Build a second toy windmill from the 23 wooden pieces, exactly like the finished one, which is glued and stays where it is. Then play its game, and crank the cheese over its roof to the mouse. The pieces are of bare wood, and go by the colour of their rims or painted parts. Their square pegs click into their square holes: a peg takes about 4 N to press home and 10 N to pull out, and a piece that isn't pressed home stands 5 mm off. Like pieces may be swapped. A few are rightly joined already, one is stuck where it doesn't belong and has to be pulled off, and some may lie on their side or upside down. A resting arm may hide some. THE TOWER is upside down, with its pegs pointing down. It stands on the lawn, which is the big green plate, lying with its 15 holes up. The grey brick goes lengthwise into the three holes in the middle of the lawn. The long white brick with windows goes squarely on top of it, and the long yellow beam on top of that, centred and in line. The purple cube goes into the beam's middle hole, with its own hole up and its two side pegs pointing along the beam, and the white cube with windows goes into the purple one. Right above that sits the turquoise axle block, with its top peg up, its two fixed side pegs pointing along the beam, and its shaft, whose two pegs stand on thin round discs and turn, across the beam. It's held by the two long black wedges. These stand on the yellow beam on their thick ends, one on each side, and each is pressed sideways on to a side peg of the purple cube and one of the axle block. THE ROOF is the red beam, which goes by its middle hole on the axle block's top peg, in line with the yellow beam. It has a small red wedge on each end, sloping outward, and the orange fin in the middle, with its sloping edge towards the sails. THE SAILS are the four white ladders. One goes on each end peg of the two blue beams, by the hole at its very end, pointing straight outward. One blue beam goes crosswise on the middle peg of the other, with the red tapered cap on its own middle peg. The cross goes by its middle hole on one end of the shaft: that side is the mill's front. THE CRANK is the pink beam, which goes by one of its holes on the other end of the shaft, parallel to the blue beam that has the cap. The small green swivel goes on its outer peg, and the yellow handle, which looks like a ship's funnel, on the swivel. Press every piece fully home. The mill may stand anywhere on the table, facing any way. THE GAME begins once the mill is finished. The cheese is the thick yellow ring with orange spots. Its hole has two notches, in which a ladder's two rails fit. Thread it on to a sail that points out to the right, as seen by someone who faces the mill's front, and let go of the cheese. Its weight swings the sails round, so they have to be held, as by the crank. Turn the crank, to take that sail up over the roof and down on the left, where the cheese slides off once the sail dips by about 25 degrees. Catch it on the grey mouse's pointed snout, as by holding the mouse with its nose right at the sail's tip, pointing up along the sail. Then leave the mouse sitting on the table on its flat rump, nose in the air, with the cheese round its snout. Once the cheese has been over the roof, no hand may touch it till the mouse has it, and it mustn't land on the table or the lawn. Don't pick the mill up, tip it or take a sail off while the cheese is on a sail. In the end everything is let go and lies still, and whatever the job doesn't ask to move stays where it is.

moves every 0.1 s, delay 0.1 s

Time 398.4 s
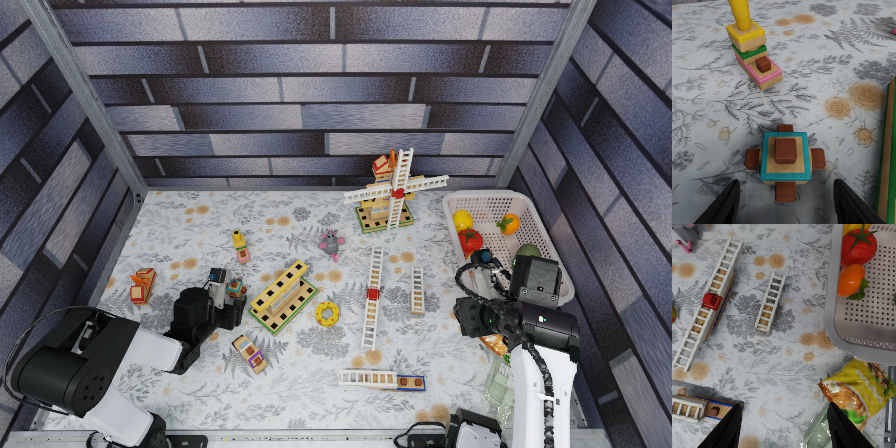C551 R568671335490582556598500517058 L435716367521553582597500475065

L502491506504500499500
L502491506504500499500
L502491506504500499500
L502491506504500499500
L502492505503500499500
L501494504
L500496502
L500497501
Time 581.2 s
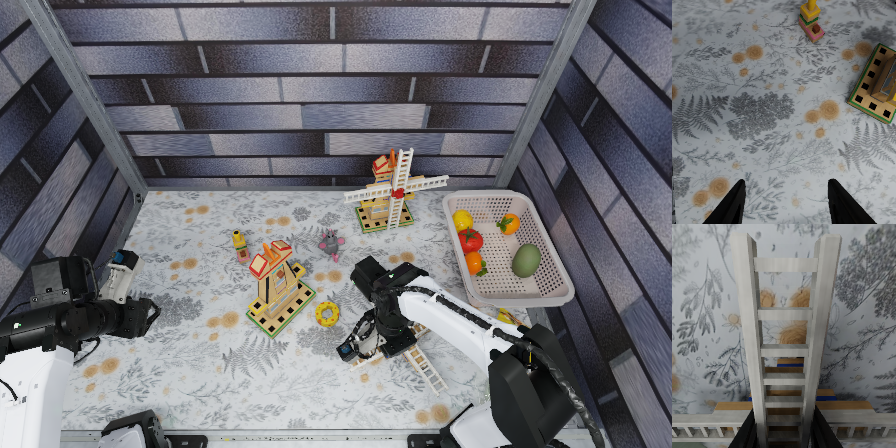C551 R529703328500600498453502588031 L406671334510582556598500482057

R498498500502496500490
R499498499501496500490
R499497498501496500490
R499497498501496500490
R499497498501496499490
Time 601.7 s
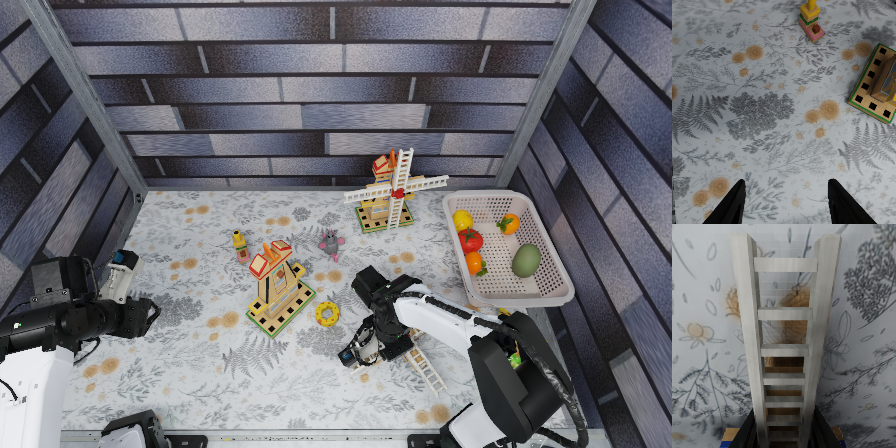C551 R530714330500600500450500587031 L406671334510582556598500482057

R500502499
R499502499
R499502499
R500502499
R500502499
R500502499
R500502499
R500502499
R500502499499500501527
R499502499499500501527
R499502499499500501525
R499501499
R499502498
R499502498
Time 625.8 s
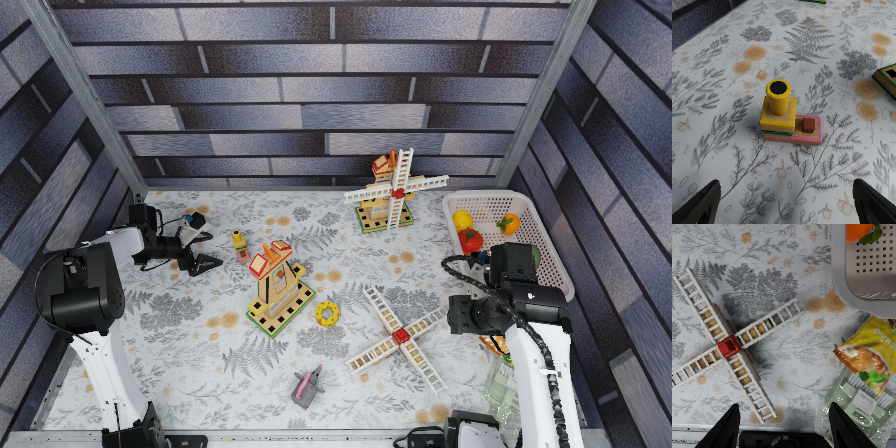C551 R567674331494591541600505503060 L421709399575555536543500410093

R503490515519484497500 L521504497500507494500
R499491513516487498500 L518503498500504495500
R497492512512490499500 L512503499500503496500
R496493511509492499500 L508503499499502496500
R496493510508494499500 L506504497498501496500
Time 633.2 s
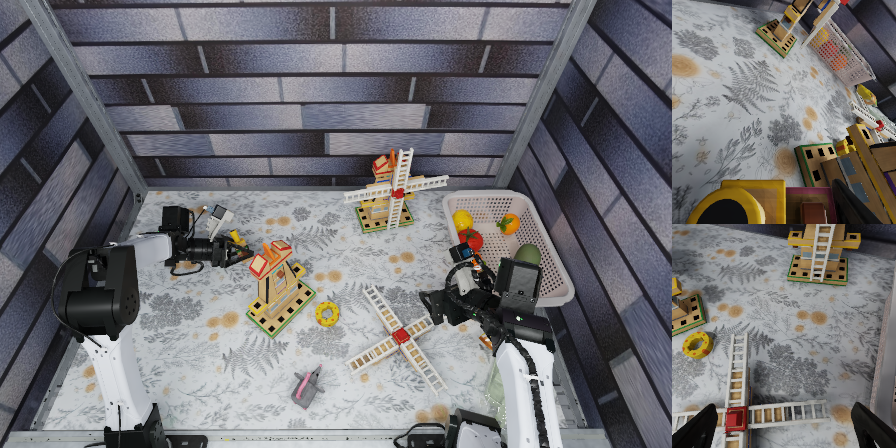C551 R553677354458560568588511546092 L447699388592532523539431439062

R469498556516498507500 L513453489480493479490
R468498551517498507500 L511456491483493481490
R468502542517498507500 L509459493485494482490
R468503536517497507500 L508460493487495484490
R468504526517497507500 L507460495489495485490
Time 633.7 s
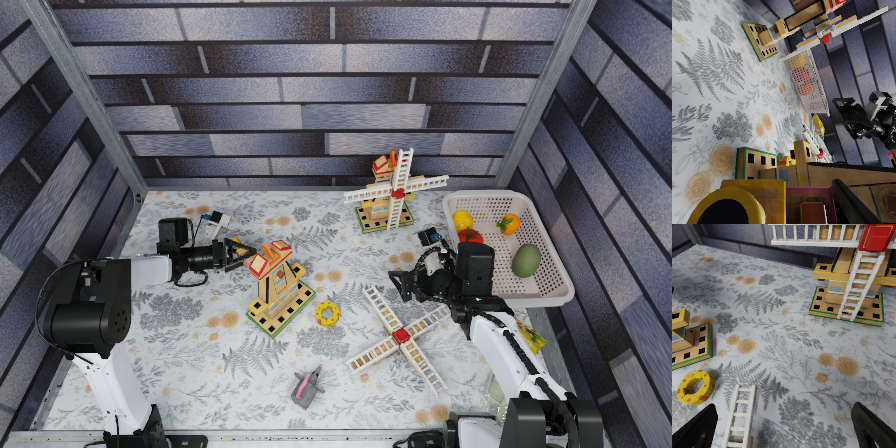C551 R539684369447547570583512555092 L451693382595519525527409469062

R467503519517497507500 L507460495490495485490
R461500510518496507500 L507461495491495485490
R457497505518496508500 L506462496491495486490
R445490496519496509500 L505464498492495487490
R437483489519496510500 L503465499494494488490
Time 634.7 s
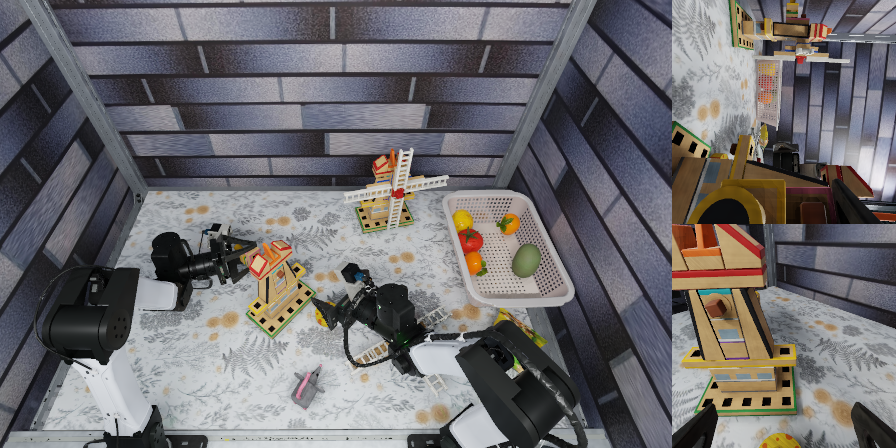C551 R491687354423516562563503577092 L455684377595503531501400506062

R455471493513503511500 L499483505505496498490
R469474506511505510500 L499485504505496499490
R480478512508505509500 L498486504506497500490
R488481516506505507500 L498486504506497500490
R489484515504505505500 L498486504506497500490
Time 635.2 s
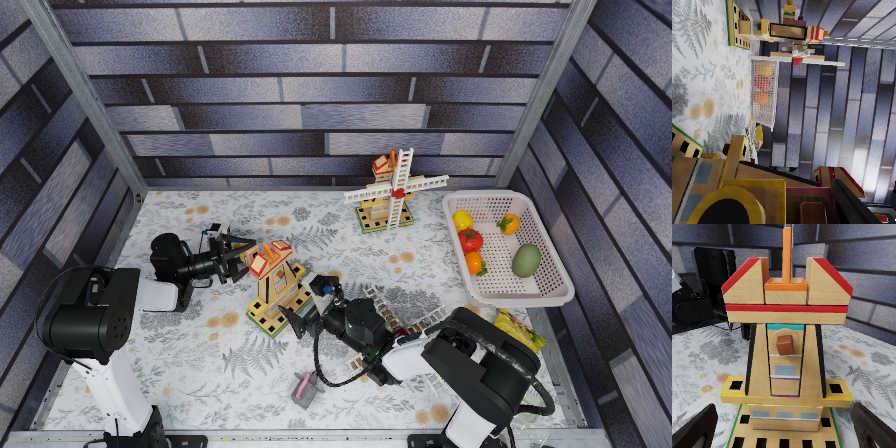C551 R478682352422505562562500578092 L455683377595502531500400508062

R492488512503504504500 L498486504506497500490
R495491509502504503500 L498486504506497500490
R496494506502503502500 L498486504507497500490
R497495505501503502500 L498486504507497500490
R497495505501503502500 L498486504507497500490
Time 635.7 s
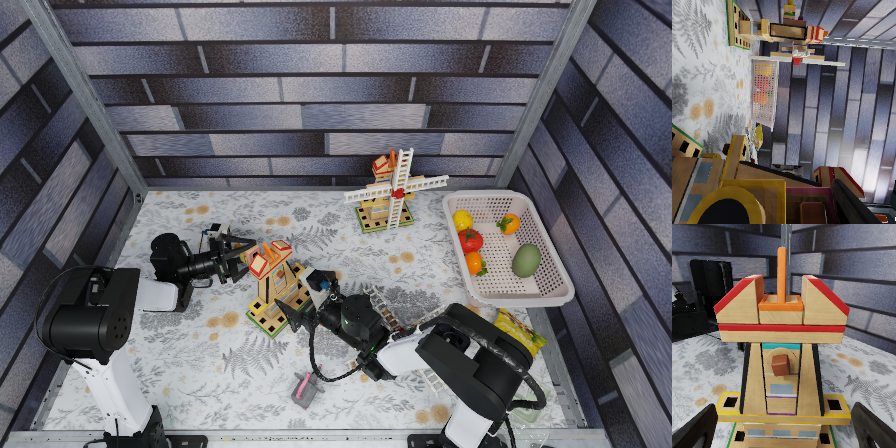C551 R477681354422503563563500578092 L455683377595502531500400507062

R497495505501503502500 L498486504506497500490
R497495505501503502500 L498486504506497500490
R497495505501503502500 L498487504506497500490
R497495504501502502500 L498487503506498500490
R498496502 L499487503506498500490
R499497501 L499487503506498500490
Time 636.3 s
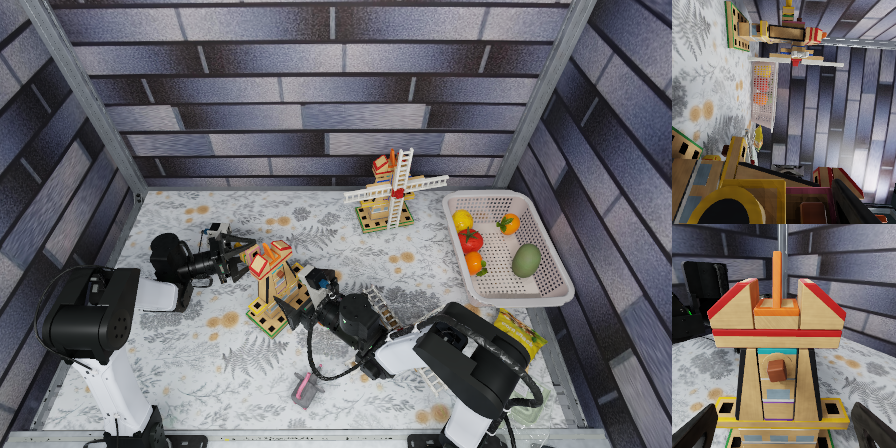C551 R477680355423502564564500577092 L455683377595502532500400507062

R499498500 L499487503505498500490
R499498500 L498488503505498500490
R499498500 L499488503505498500490
R499498500 L499488503505498500490
R499498500 L499488503505498500490
R499498500 L499488503505498500490
R499498500 L499488503505498500490
R499498500 L499488502505498500490
L499490502504499500490
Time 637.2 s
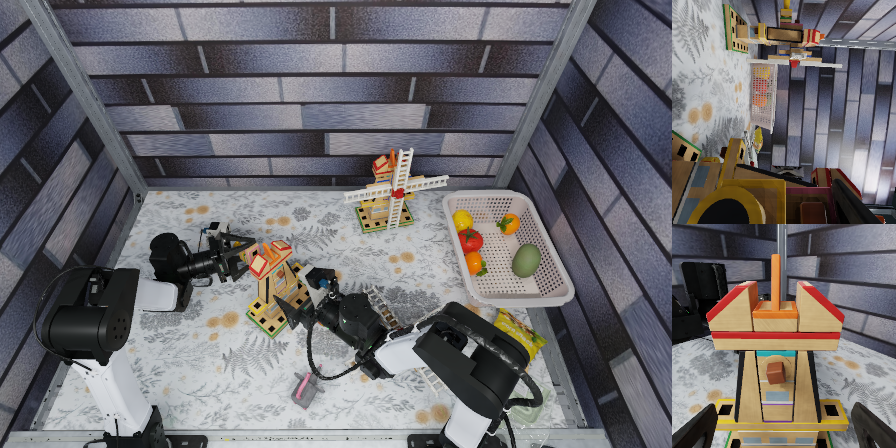C551 R477680355424502565565500576092 L455681378594501533500400505062

L499494501
L499498501
L500498501
L500498501
L499498501
L500498501
L500498501
L500498501
L499498501
L500498501
L500498501
R491500506501501501500 L499498501
R485500510 L500498501
R482500513 L500498501
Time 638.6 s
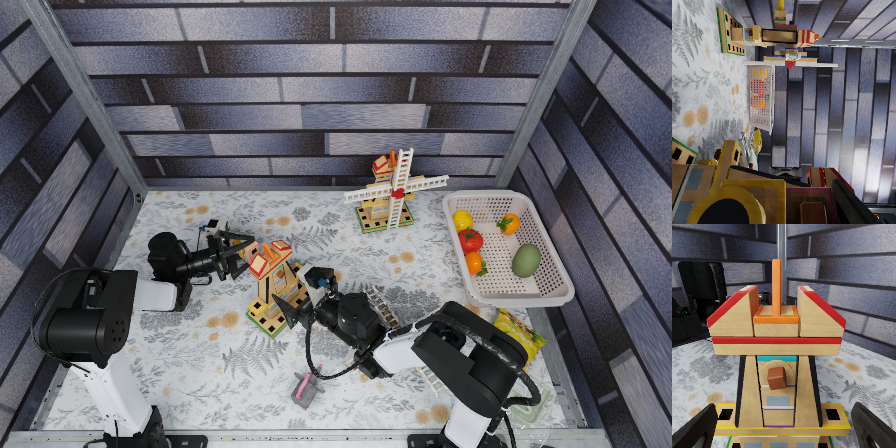C551 R474679356424500565565500576092 L455680378594501533500400503062

R489500509 L500498501
R492500507 L500498501
R492503506500500499500 L499498501
R491505506 L499498501
R492506506 L500498501
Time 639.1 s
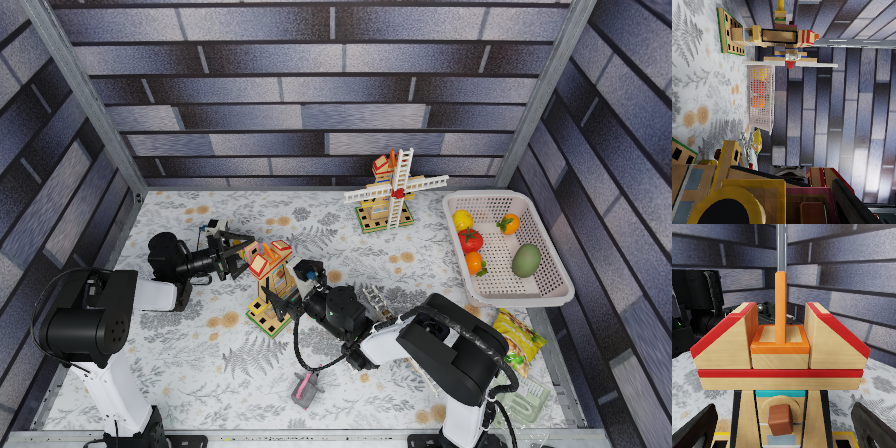C551 R469678360424498565565500576092 L455680378594501533500400503062

R493505505500500499500 L499498501
R493505505
R493506505 L499498501
R495504504
R497504503 L500498501
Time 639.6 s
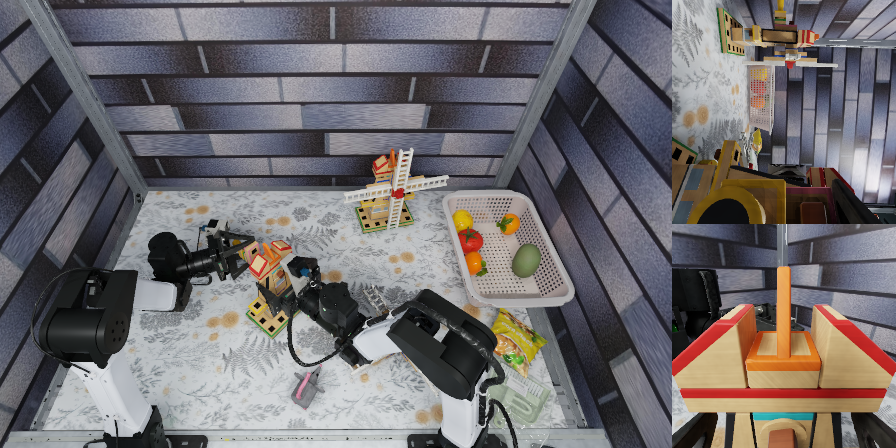C551 R466678362424497565565500576092 L455680378594501533500400503062

R499505501
R500506500
R500506500
R500506500
R500506500
R500506500
R500506500
R500506500
R500506500
R500506501
R500506501
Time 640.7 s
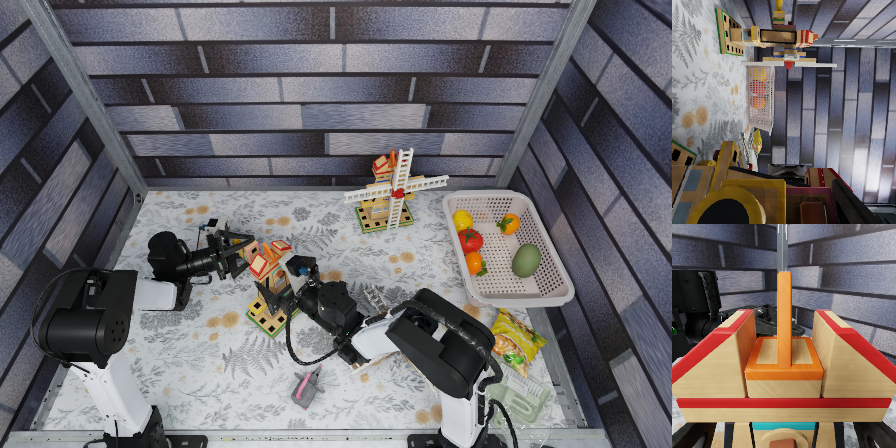C551 R466678362424497565565500576092 L455680378594501533500400503062

R500505500
R500503500
R501502500
R501502500
R500502500
R500502500
R501502500
R501502500
R500502500
R500502500
R501502500
R500502500500500499460
R501502500500501499460
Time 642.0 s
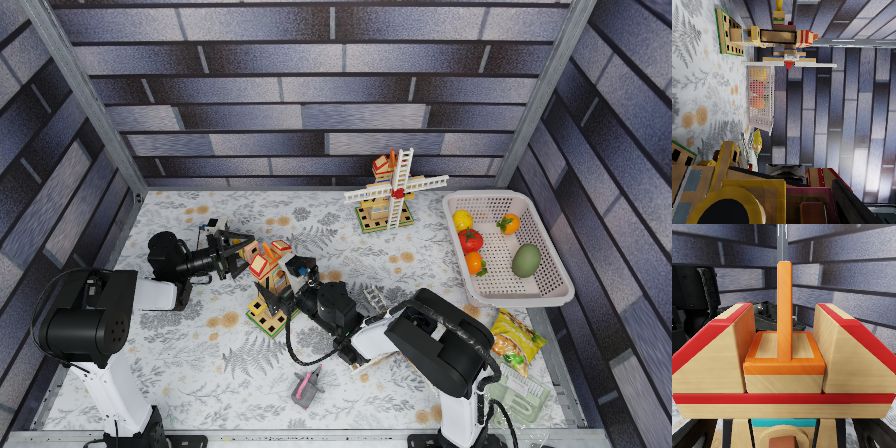C551 R466679362424498565565500576075 L455680378594501533500400503062

R501502500500500499460
R500502500500500499460
R500502500500500499460
R500502500500500499460
R500502500
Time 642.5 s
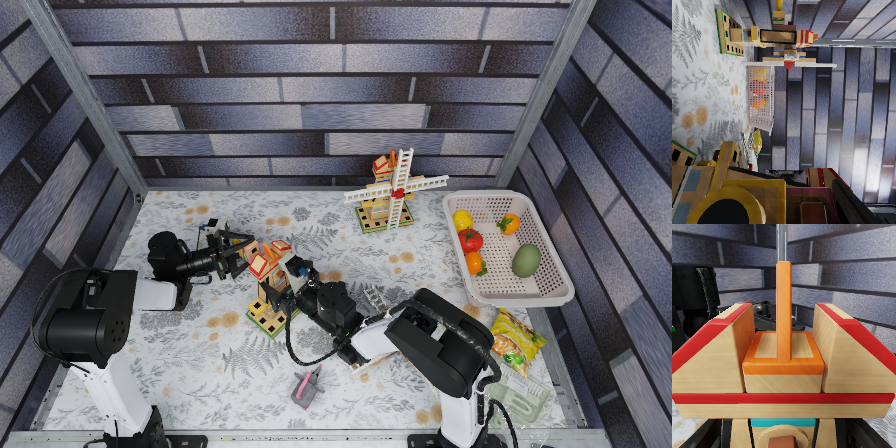C551 R466679362424498565565500576073 L455680378594501533500400502062

R500502500
hold
R500502500
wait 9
L503500497505500497490
L505500494509500493490
L508502491511500492490
L507509491505500494490
L504507493501500496490
L501503496
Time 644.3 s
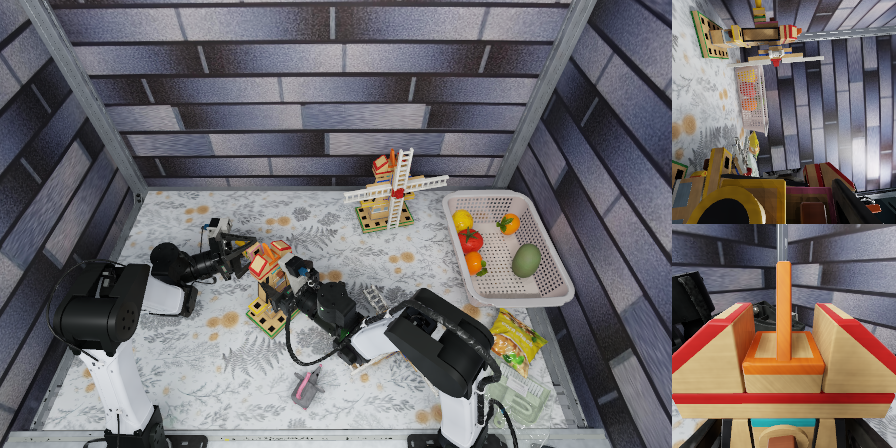C551 R466679362424498565565500576073 L457677377594491532494401489062

L500507498497499498490
L500511498496499499490
L500512498495499499490
L500513498494500499490
L500513498494500499490
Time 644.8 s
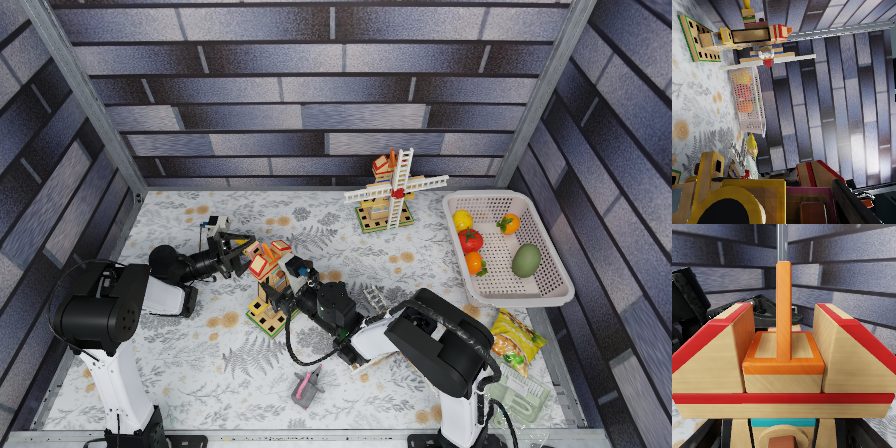C551 R466679362424498565565500576073 L457676377594489532494401486062

L500514498494500499490
L500513498494500499490
L500514498494500499490
L500514498494500499490
L500514498494500499490
L501514498494500499490
L500510499496500499490
L500502500499500500490
L500498500501500500490
hold
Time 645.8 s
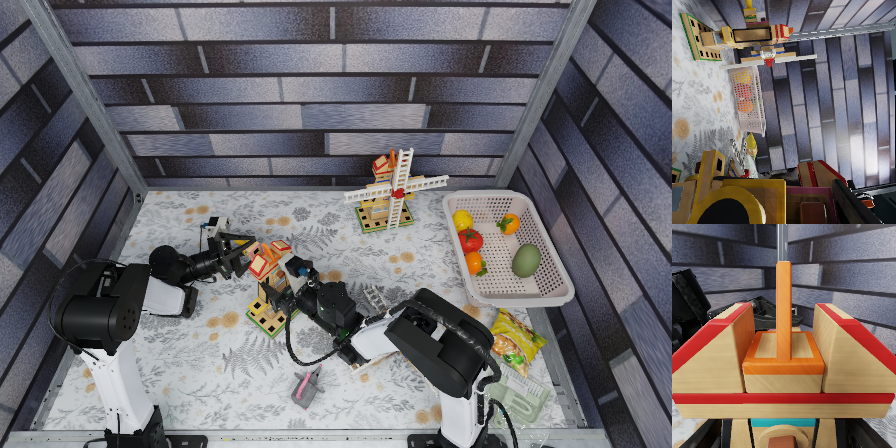C551 R466679362424498565565500576073 L457676376594489532493401487062

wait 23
L503502497501500499490
L506504494501500498490
L508505492500499500490
L506505493
L502504495
L499503497
L499504498
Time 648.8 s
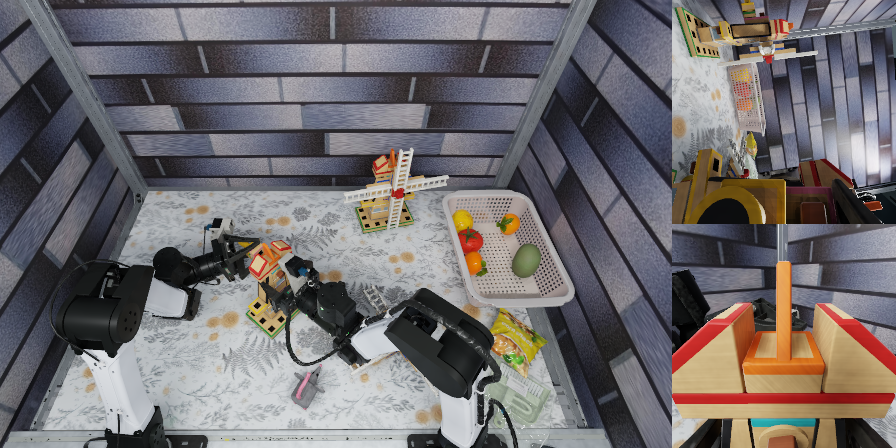C551 R466679362424498565565500576073 L459677375594489532493401486062

L499504497
L499504497
L499504497
L499504497
L499504497
L499503498
L500502499
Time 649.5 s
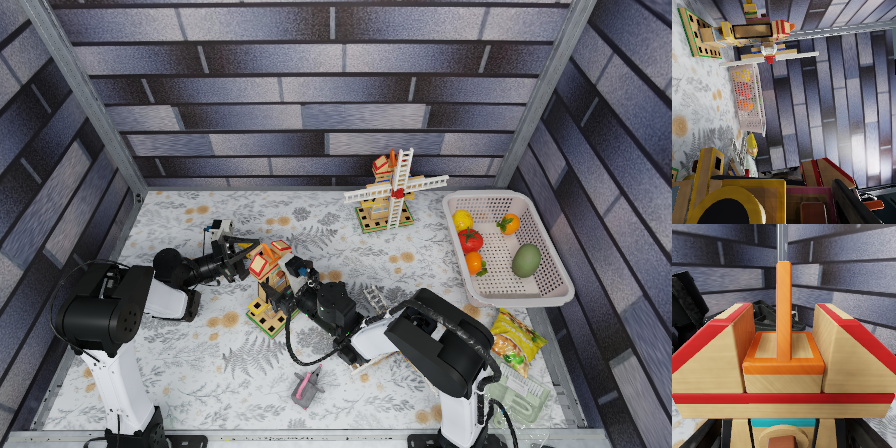C551 R466679362424498565565500576073 L459677375594490533494401487062

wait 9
L502501498500501499490
L504502496
L503501496
L502500498
hold
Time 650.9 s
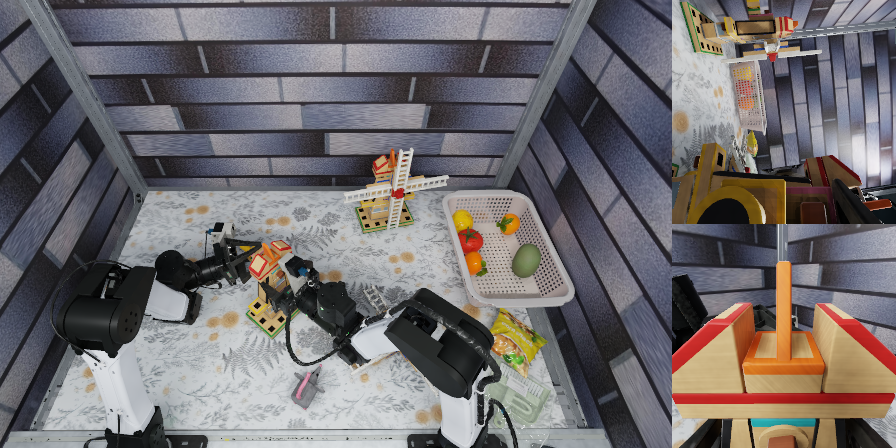C551 R466678362424498565565500576073 L460679374594490533494401489062

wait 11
L500499500501500500490
hold
L500500500500500500490
hold
hold
hold
hold
hold
L502501498501500498490
L504501496501500500490
L503501496
L502501496
L500501497
L500501497
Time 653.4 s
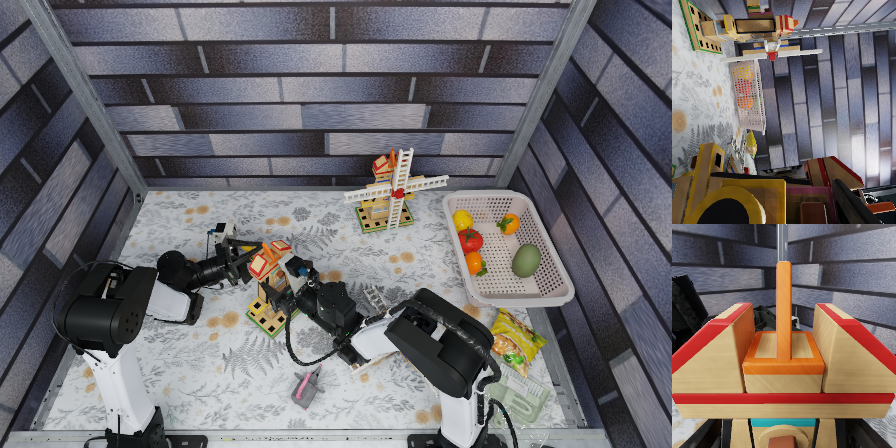C551 R466678362424498565565500576073 L461679373594490533493401490062

L500501497
L500501497
L500501497
L500499498
L500498498
L500498499
L500498499
L500498499
L500498499
hold
L500499500501500500490
L500500500500500500490
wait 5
L501499498502500500490
L501499498
L501499498
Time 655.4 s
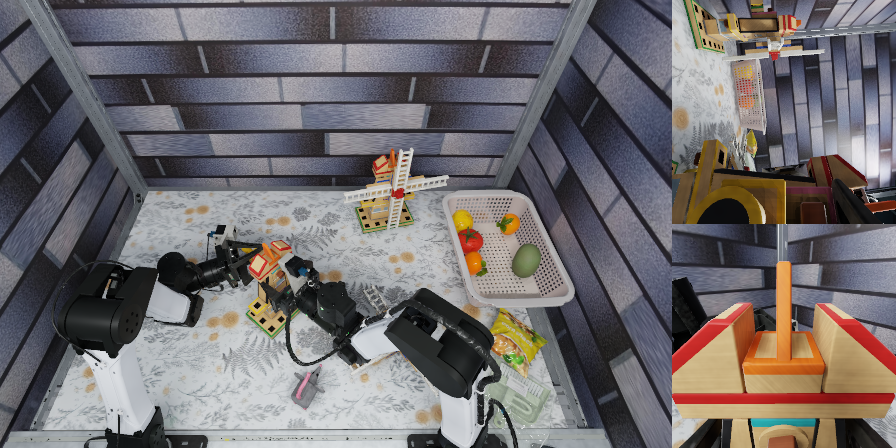C551 R466678362424498565565500576073 L461680373594491533493401491062

L500498499
L500498499
L500498499
L500498499
L499498500
L500497500
L500497500
L500497500
L500497500
L500497500
L500497500
L500497500
L500498500
L500499500500500500490
L500500500
hold
hold
hold
hold
hold
L501498499501500500490
L501498499
L500498499
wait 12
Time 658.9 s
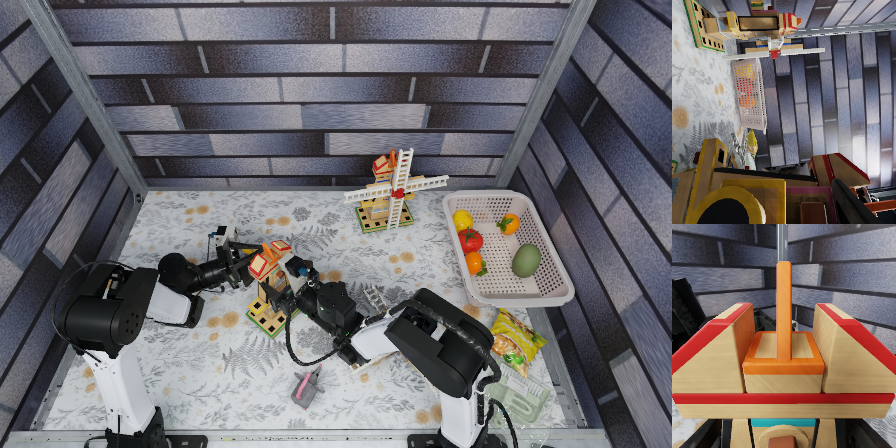C551 R466678362424498565565500576073 L461679372594491533493401490062

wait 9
L501499499501500500490
hold
hold
hold
hold
hold
hold
L500500500
hold
hold
hold
hold
hold
hold
L502499498501500498490
L503499497501500500490
L503499497
L503497498
L502497498
L502497498
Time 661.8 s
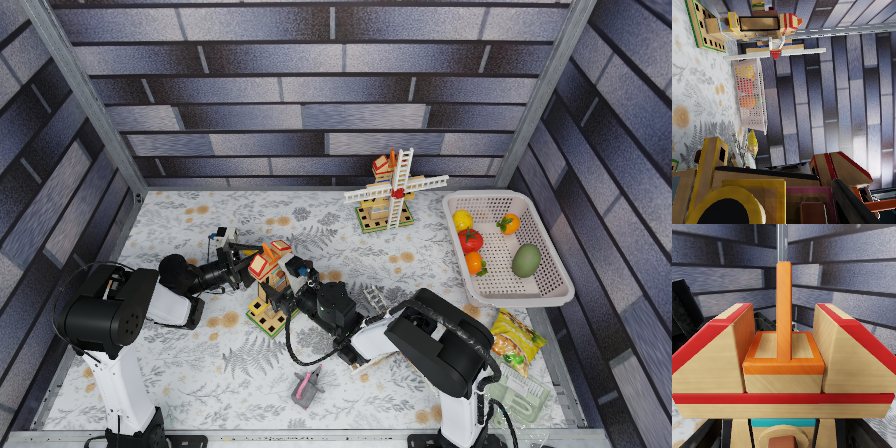C551 R466678362424498565565500576073 L462680372594491534494401490062

L502497498
L502497498
L502497498
L502497498
L502497498
L502497498
L502498498
L502499498
L502499498
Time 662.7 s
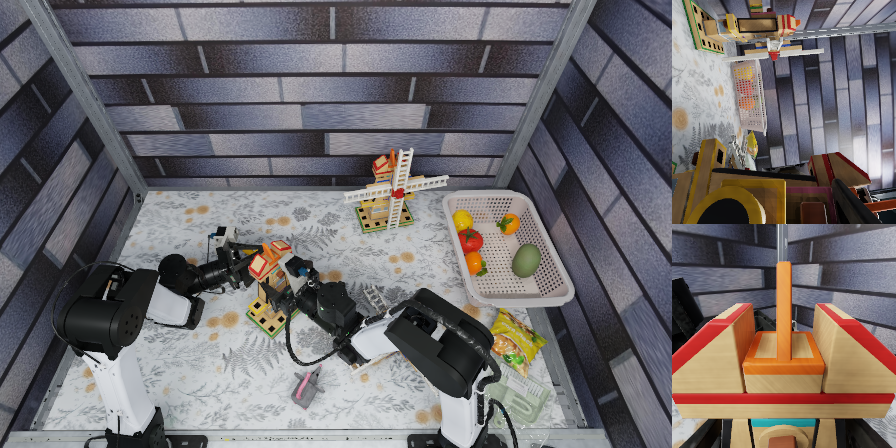C551 R466678362424498565565500576073 L462679372593490534494401489062

L502499498
L502499498
L502499498
L502499498
L502499498
L501500498
L501500498
L501500498
L501500499
L500500500
L500500500500500500490
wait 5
L496500503
L496500503
L496500503
L496500503
L496500503
L497500503
L498500502
L498500502
L498501502
L498501502
